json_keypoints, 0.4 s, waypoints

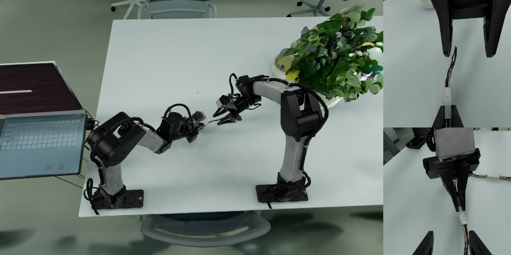R 306 -89 102, -31 83 -47, 95 32 -7, 41. L 299 -23 59, 43 -81 -39, -89 -45 -5, 7. Camera -127 43 858, 46 -2 -89, -4 -100 0
{"right": {"points": [343.5, -188.4, 158.3, 277.1, -99.1, 104.0, 334.9, -79.8, 99.5]}, "left": {"points": [247.5, 74.6, 106.4, 286.8, -29.1, 58.5, 311.2, -16.8, 59.8]}}

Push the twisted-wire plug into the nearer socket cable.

{"right": {"points": [312.4, -252.9, 188.4, 270.8, -156.0, 123.2, 332.4, -150.5, 121.5]}, "left": {"points": [238.9, 35.3, 103.7, 304.0, -53.1, 54.1, 319.1, -40.0, 54.6]}}
